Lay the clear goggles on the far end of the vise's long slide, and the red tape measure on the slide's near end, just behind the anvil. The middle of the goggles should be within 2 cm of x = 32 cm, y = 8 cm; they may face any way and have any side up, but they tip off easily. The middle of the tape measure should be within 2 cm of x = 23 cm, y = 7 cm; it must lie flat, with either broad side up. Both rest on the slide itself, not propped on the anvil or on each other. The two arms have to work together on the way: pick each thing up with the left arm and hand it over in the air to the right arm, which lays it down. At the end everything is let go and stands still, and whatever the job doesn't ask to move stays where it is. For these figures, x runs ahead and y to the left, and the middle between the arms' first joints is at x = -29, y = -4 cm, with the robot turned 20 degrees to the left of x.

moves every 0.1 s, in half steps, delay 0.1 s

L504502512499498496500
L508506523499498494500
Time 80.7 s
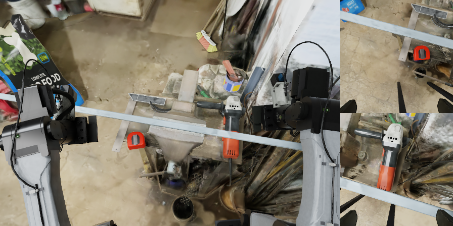C560 R574654331496590544600501508092 L437650321498587548600497508093

L518514550499494484489
L530516572502492477489
L549522601501486467481
L566528617499482460486
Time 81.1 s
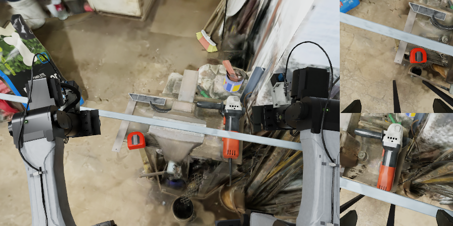C560 R574654331496590544600501508092 L440655328503589545599491510079

L582536626498478454480
L589542623496476450486
L598546615492474451481
L604550611488474451487
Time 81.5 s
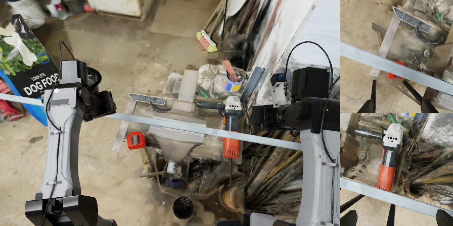C560 R574654331496590544600501508092 L452666348517590541594473520052

L601560605482470454487
L594566602476464455492
L581580598471458460494
L573590597467454463500
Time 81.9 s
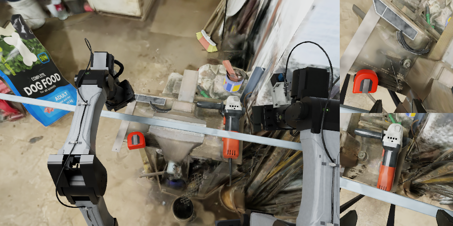C560 R574654331496590544600501508092 L467681365530590532584460537035

L563600587465450469500
L556608578461448472500
L546598559464454478500
L540586546470458481500
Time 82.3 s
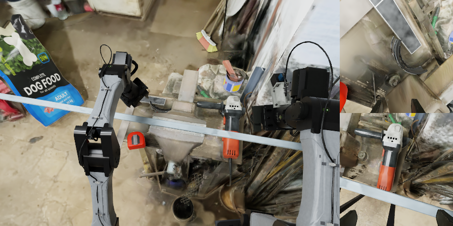C560 R574654331496590544600501508092 L476701378535592520567461564034

L532554531479468485500
L526530522488476490500
L519506517495486493500
L514496512499492494500
